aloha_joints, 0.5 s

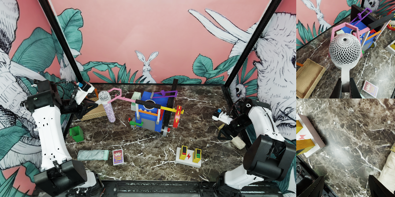R joints -20 89 73 -80 -17 -65, 247 -344 141, 0 31 -95, 68 -70 -23, 71. L joints 23 79 95 -84 52 64, 292 298 336, 54 -61 -58, -75 -67 1, 12. Camera -122 55 888, 63 0 -77, 0 -100 1
[0.398, 1.385, 1.655, -1.471, 0.908, 1.119, 0.12, -0.350, 1.559, 1.273, -1.393, -0.299, -1.133, 0.75]

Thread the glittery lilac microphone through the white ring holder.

[0.398, 1.388, 1.655, -1.471, 0.906, 1.119, 0.00, -0.432, 1.714, 1.359, -1.218, -0.103, -1.130, 0.76]
